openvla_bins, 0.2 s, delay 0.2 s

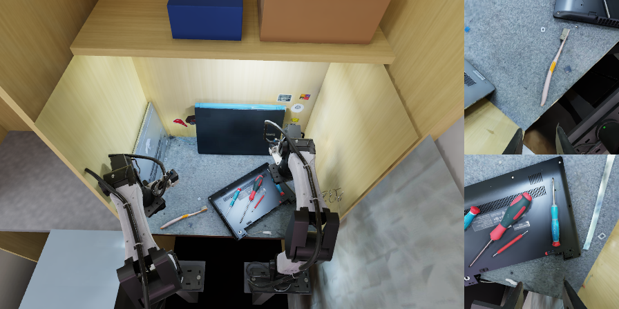R 170 86 928, -5 41 91, 95 -26 17, 35. L -237 160 853, 21 36 91, 68 62 -40, 29. Camera 973, 2 -56 -83

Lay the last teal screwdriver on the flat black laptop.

128 128 126 129 129 128 101 128 128 128 128 128 128 84
